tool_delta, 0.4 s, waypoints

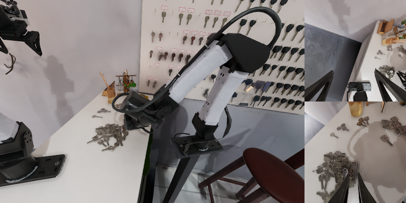R -71 369 390, -51 70 50, 82 22 53, 16. L -452 107 435, -10 89 44, 97 0 22, 92. Camera 415, 6 52 85, 99 -11 0

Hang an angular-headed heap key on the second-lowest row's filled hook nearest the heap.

R492501509500499500501 L500500500
